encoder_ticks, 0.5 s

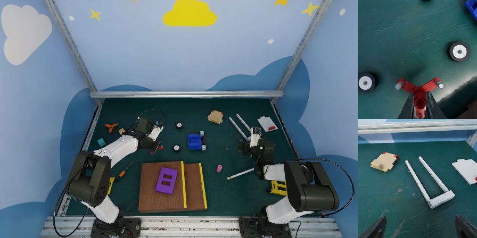R joints -1 90 22 41 -2 1, 384 -312 78, 90 0 -45, -1 -100 -1, 92. L joints -19 95 58 -26 5 10, 364 168 74, 42 -22 -88, -49 -87 -1, 15. Camera -126 36 892, 63 1 -78, 0 -100 -1
2041,3067,2301,2512,2028,2054,92,1832,3124,2712,1756,2101,2164,15

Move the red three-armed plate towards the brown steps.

2041,3067,2301,2512,2028,2054,92,1829,3137,2634,1871,2117,2169,0
